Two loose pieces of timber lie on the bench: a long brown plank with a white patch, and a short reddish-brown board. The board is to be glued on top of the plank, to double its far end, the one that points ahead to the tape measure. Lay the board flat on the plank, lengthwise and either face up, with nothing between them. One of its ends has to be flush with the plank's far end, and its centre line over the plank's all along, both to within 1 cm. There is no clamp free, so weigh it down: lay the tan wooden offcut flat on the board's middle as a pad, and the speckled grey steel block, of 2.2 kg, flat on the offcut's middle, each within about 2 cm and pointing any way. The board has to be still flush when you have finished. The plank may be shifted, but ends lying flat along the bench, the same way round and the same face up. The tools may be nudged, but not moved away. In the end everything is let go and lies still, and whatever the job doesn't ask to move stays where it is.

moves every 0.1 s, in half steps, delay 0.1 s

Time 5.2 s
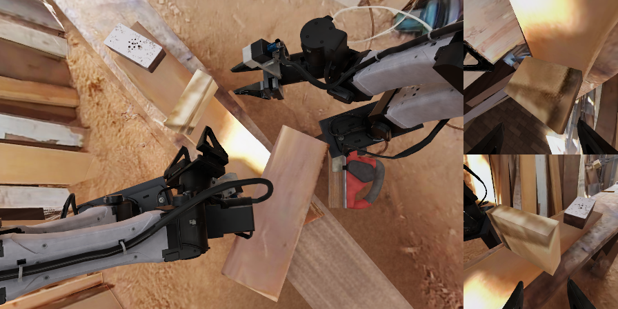C586 R493656297404528491494509599043 L475649267490558581430554453075

R498494490497496503500
R498494490496496502500
R498496490496496502500
R498494490496496502500
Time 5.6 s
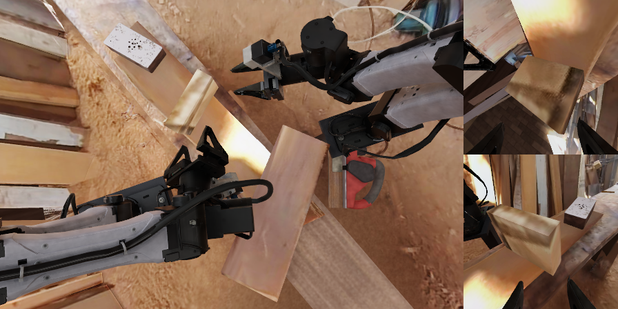C586 R493656297404527491494509599043 L475649267491556582430555454075

R498494490
R498494490496496502500
R497494492
R497494492
R497494492
R497494492
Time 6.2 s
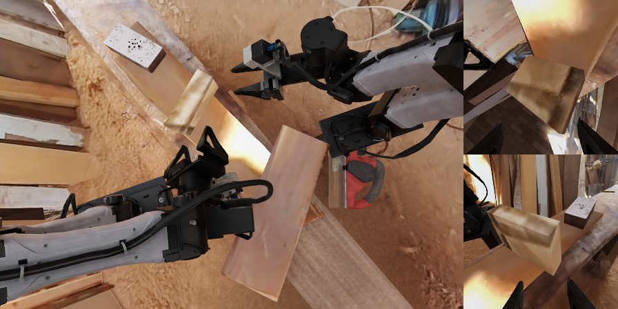C586 R493656297404527491494509599043 L476649267491556582430555455075

R497494492
R497494492
R497494494
R499494499
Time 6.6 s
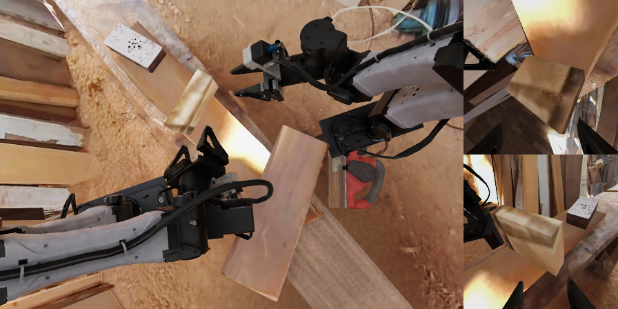C586 R493656296404527490492511599043 L476649267491556582430555455075

R499496499
R497496500
R499496501
R499496501
R497496500
R499496501
R499496501
R483494509503500503500 L489504506500498497500
R470494516506500505500 L478510515498496496500
R450500525506500508500 L462518524498494496500
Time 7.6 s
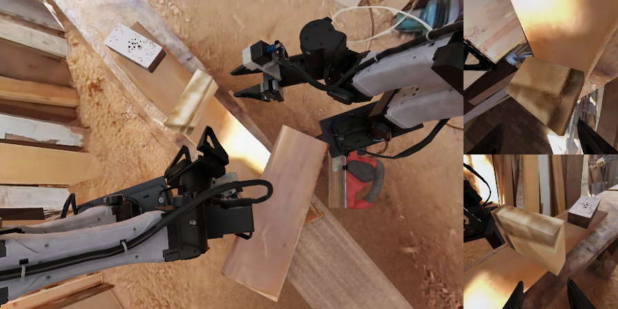C586 R493657296405528489492512599043 L475650267491556582430555455075

R437502534506502508500 L453520531498496496500
R444510532504504504500 L456522525
R453512531504504504500 L463520517496502504500
R466504526504504504500 L474516511495502506500
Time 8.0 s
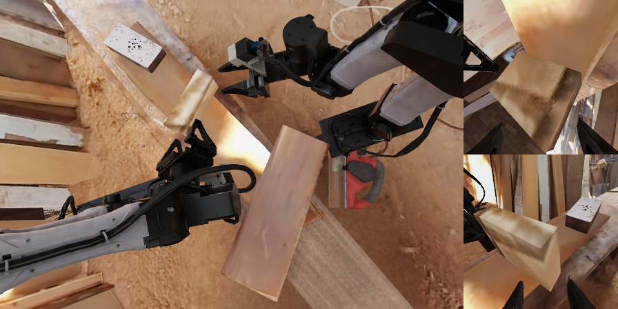C586 R485660299404526488491510599043 L469654271491556582433558454075

R471502523504504504500 L481510509
R480494517504504504500 L490504508
R482492514504506504500 L496502507
R481490509504506504500 L501500511
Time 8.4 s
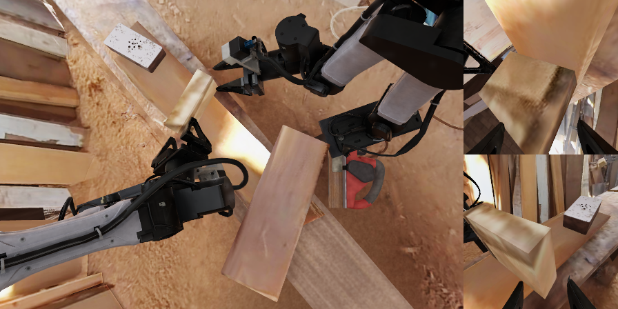C586 R483661300404526488491511599043 L467656272491557582431556454075

R478490507504508504500 L504502514
R476490503504508504500 L505502518
R475490501504508504500 L505506518494500503500
R476490503504508504500 L506506517494500503500
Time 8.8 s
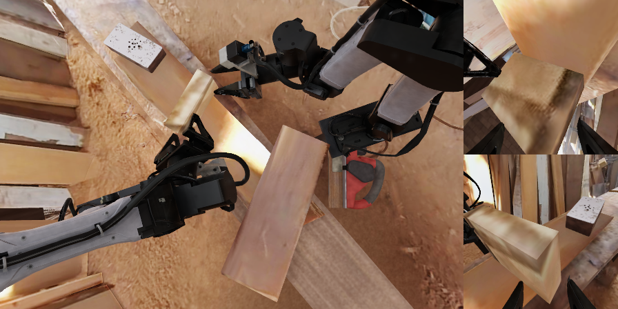C586 R482661298404526489491510599043 L468656274492556582432557454075

R478490504504508504500 L508504515494500503500
R480488501503504506500 L508498512
R482488499503500506500 L508492512497500497500
R485488502502498504500 L510488509500498494500
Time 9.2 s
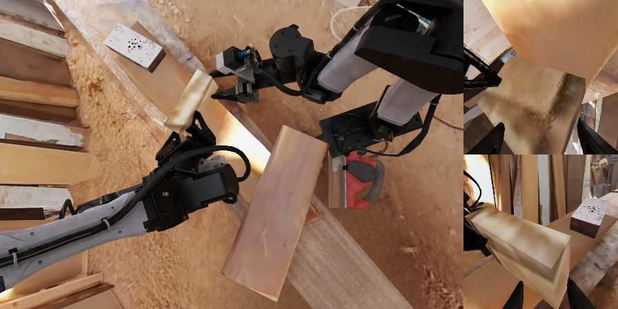C586 R480661296404526489491510599043 L469657276490557581430554453075

R486488498502496504500 L510486509501498493500
R485488492500494506500 L512484511502498491500
R487488488500492506500 L512482511502498491500
R487488488500492506500 L509482511502496491500
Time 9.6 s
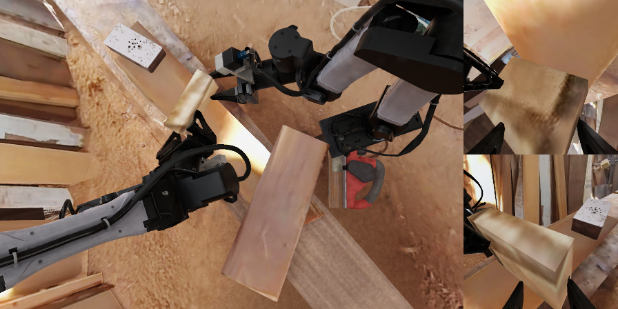C586 R480661295404526488490510599043 L469657276491557581430554454075

R488488489500492506500 L510482512502496491500
R488488489502492504500 L510482512502496491500
R488488489502492504500 L512482511502496491500
R488488489500492506500 L510482509502496491500
R487488488500492506500 L509482511502496491500
R488488489502492504500 L510482512502496491500
R488488489502492504500 L510482512502496491500
R488488489500492506500 L512482511502496491500
R488488489500492506500 L510482509502496491500
R488488489502492504500 L510482512502496491500
R488488489502492504500 L512482511502496491500
R488488489502492504500 L510482509502496491500
R488488489502492504500 L510482512502496491500
R488488489500492506500 L510482512502496491500
R488488489500492506500 L510482509502496491500
R488488489502492504500 L510482509502496491500
R488488489502492504500 L510482512502496491500
R488488489502492504500 L510482512502496491500
R488488489500492506500 L509482511502496491500
R488488489500492506500 L510482509502496491500
R487488488502492504500 L510482512502496491500
R488488489502492504500 L512482511502496491500
R488488489502492504500 L510482509502496491500
R488488489502492504500 L510482512502496491500
R488488489502492504500 L510482512502496491500
R485480475502486507500 L510478512504496490500
R484474461500482508500 L511476515508496488500
R487464461500482508500 L515468511508494483500
R489452458498482509500 L520462508506494478500
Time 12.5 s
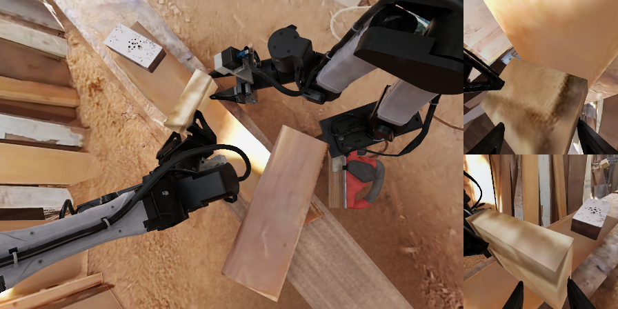C586 R480661295404527489492510599043 L469657276491557581430554454075

R496444451495482506500 L528452499503494470500
R500440449493482505500 L538444494501494463500
R505436447493484502500 L550434489499496456500
R508434450491486498500 L556430486499496450500
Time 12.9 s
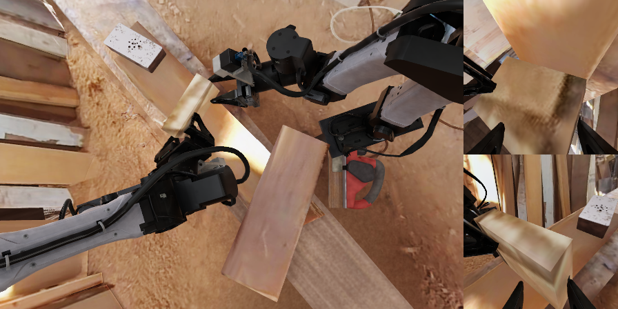C586 R481658291406532486491515598043 L469656274492561579432555451075

R509432446490486496500 L554428485498494449500
R507430447489486498500 L552428485496494451500
R505428447487488499500 L549428485496492451500
R506428446486488498500 L547428484496492451500
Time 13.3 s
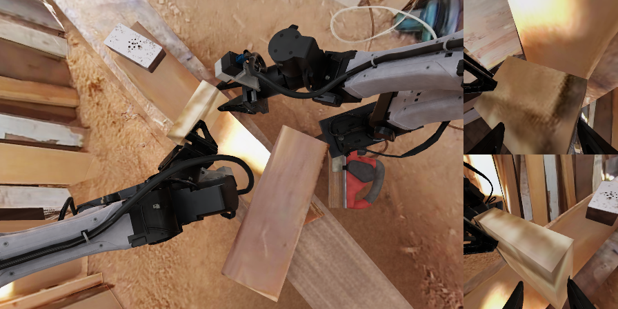C586 R486655286411543484493523597043 L473653269501567574440560447075

R507426444486488495500 L549426482496490451500
R510424444484488494500 L549424482495490449500
R513424441481488491500 L549424479493488448500
R514424440478488491500 L547424478493488445500
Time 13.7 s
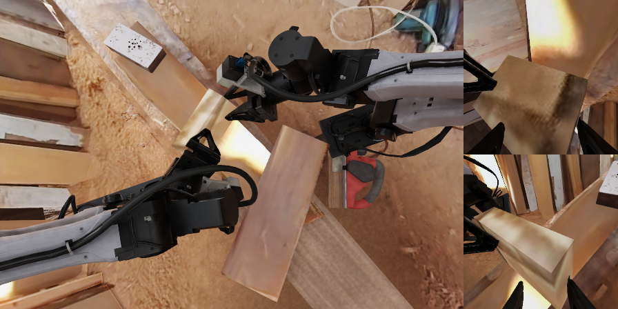C586 R491650280418554480497531595043 L478649263511572569449563442075

R515426436475490488500 L547426475492488444500
R519430431475490486500 L547428472490486442500
R521436430472490483500 L548432474487486443500
R522442431472490483500 L548436474487484443500
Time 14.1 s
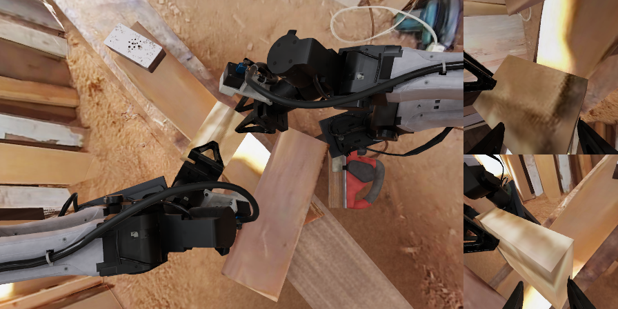C586 R498646272429565473504541591043 L483645255525575561460566436075

R522452431471490482500 L547448475487484443500
R524458429469490480500 L546456477487482443500
R523464427468490479500 L541464478487482445500
R520466424466490480500 L532476483488482451500
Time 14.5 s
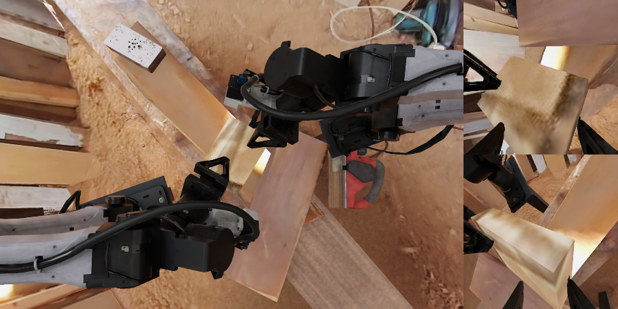C586 R505646264442574466513549586043 L491644247542574552475565428075

R519468423464490478500 L528480485488480454500
R520468421462488476500 L529480486488480454500
R522470420461490475500 L531482487488480454500
R523470421461490475500 L529482489488478454500
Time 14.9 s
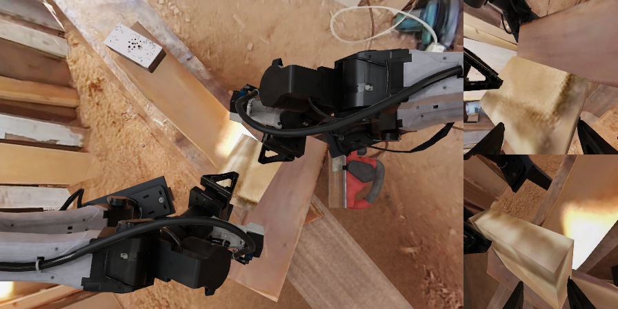C586 R510647257456579459522554581043 L496646240553571545486560421075

R524470420462490474500 L529484492488476454500
R524468420460492472500 L528486493489476452500
R523470421460492472500 L528494496491474457500
R523472424460494472500 L528498501492472458500
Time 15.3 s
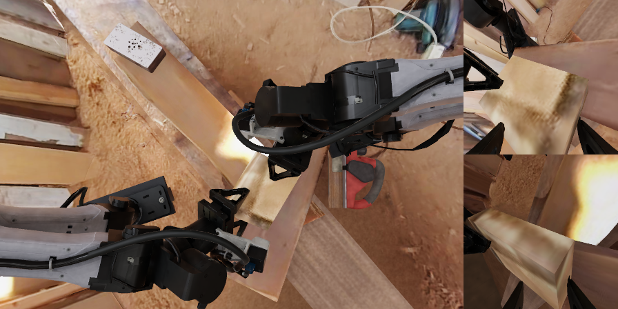C586 R517649248475581448535558573043 L503649231569563536498551414075

R511468440468494485500 L516492518499470472500
R510470444471496487500 L511494524499470475500
R510472447471494487500 L515488525501470472500
R513478447471494487500 L515490525501472472500
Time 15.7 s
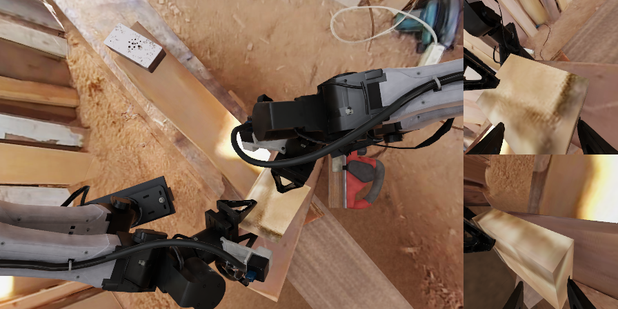C586 R521650242485580442543558569043 L507652225576556532505544410075

R506476457474494493500 L507486536503470479500
R505480462477494495500 L503484541505470480500
R505486464479494497500 L506484541506472481500
R507490466480492495500 L506484541506472481500
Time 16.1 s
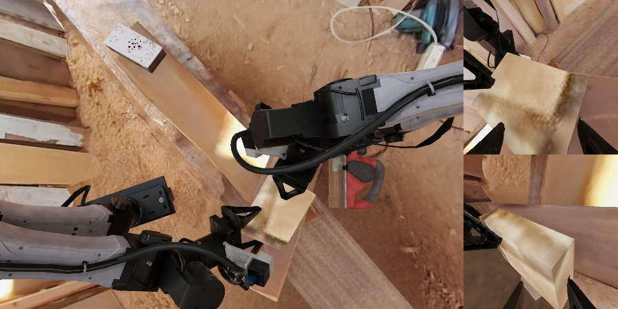C586 R523650240489578439547558566043 L509653223579553530507541409075

R506492467480492495500 L505484542506472484500
R503494470482492499500 L504484544506472484500
R501496472482492502500 L502484545506472484500
R499496475483494504500 L501482547506472484500
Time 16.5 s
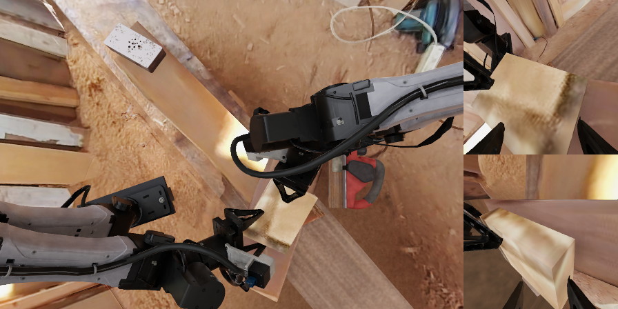C586 R524652238492578437548558566043 L510655221582550528508539408075

R497492476483494504500 L499478548506472487500
R499488477485494502500 L500474551508470488500
R499486477485494502500 L500472551508470488500
R499486477485494502500 L500472551508470488500
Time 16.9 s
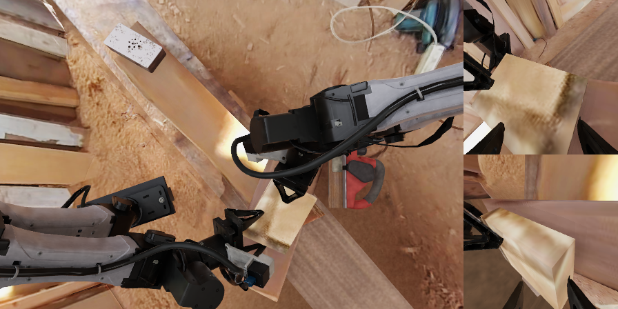C586 R524653238492577437548558565043 L510656221582550528508539408075

R499484477486494504500 L501470550508470488500
R499484477486494504500 L501470550508470488500
R498484479485494505500 L501470550508470488500
R498484479485494505500 L501470552508472488500
R498484479485492505500 L501468552508472488500
R499496480486494504500 L500476551508472488500
R499506480486494504500 L500482551508472488500
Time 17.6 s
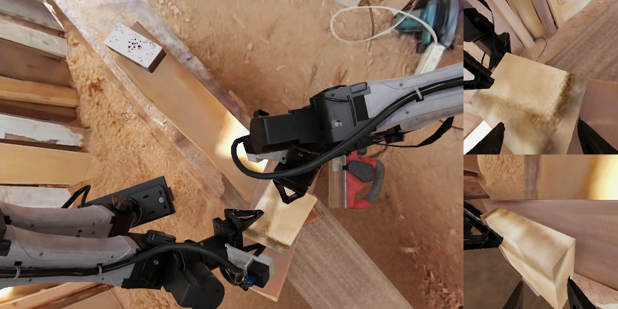C586 R524653238492577437548558565043 L510657220582550528508538408075

R499512480486494504500 L500488551509472490500
R499508480486494504500 L500486551509472490500
R498502482486494504500 L501484552509472490500
R498500482487494502500 L502484551508472488500
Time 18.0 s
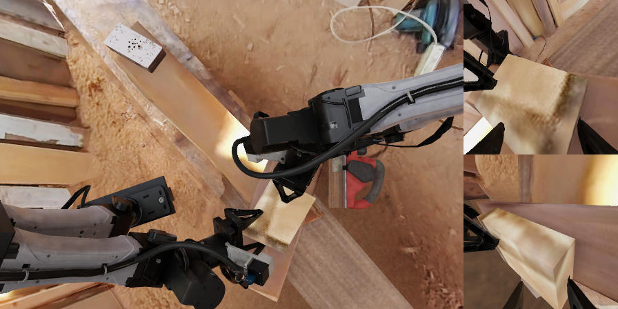C586 R524657238492577437548559565043 L510659220581551528508539408075

R498502482487494502500 L502488551508472488500
R498498482487494505500 L500484551508472488500
R498498482487494505500 L500484551508472491500
R495498482488494508500 L500488551508472491500
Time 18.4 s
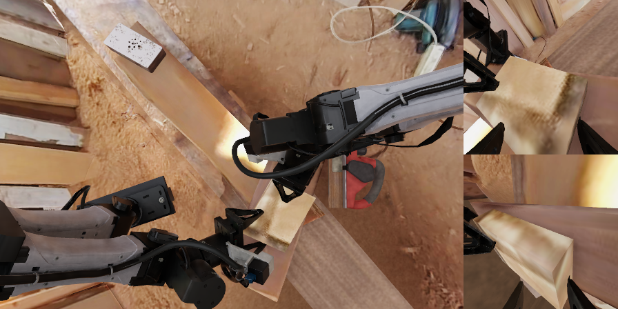C586 R524659238493577437549558565043 L510660220582550528508538408075

R495494482489494506500 L500488551508472491500
R495490482487494505500 L498488552510474492500
R493488480487494505500 L494486554511474494500
R493488480489494506500 L494486554511474494500
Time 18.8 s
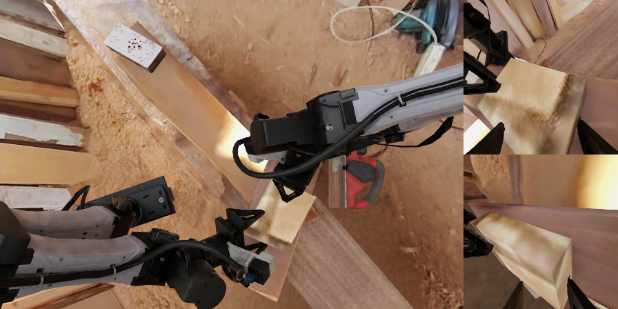C586 R525660238493577437549558565043 L511660220583549528509537408075

R495488482489494506500 L494486554511474494500
R495488482487494505500 L494486554511474494500
R494488483489494506500 L494486554510474495500
R492488482489494506500 L494486554510474495500
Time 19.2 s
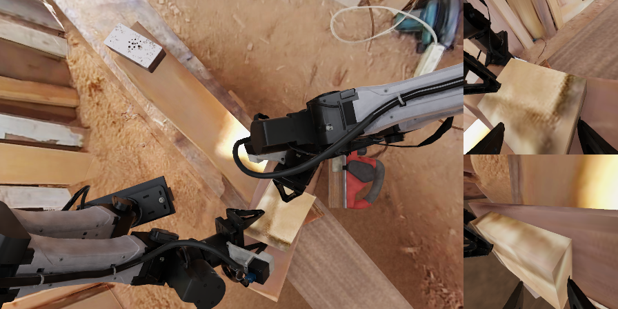C586 R525660238493577437549558565043 L511660220583549528509537408075

R497494492494498503500 L497494527506486497500
R500500500500500500500 L500500500500500500500
R502498504 L495496493
R503496508 L489492485
R506492514 L486476482
R505488521 L492454482497496494500
R503468524499500507500 L499430475496502496500
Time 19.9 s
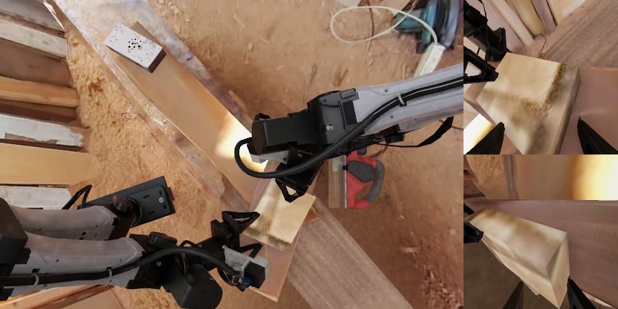C586 R527660238496577436551556565043 L507662218580553529506542409075

R501452525499500510500 L507406466498510496500
R495440520505498515500 L515408460501520499500
R490436517509496519500 L515426460504528504500
R492454517515498519500 L511454458510536512500
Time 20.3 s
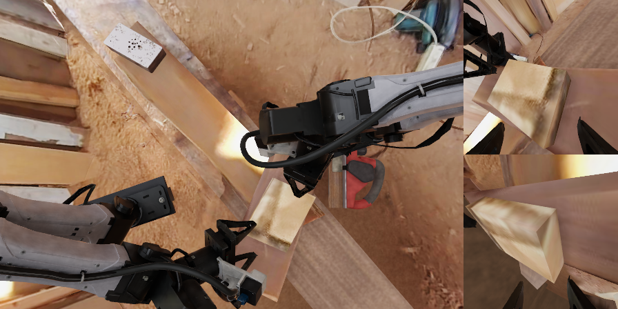C586 R530654241497577437552555565043 L506654215579555526499545411075

R497472519521498519500 L509466454512542516500
R502484515526498516500 L510468453512544516500
R504488514528498514500 L510470453512546519500
R501492514528502514500 L509472454512546519500
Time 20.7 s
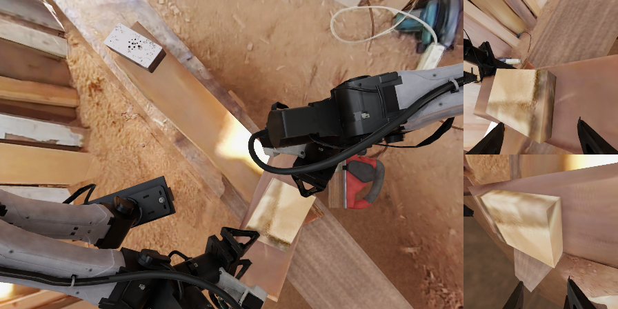C586 R533650241495583444546552572043 L505652210575564517473552419075

R499494516529504513500 L509476454514546521500
R499496516529504513500 L509480454514546521500
R498496517529506513500 L509480457514544521500
R498498517529506513500 L509480457512544519500
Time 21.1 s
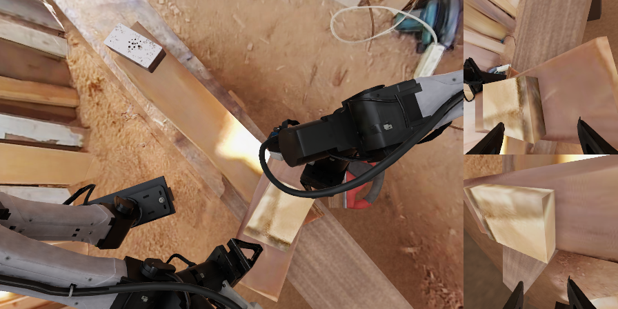C586 R536650242494589454543544579043 L504653204567574508449553432075

R498496517528506514500 L508478459512544519500
R497496516528506514500 L508478459512546519500
R495494517528506514500 L508478459512546519500
R495494517528508514500 L509480457511546521500
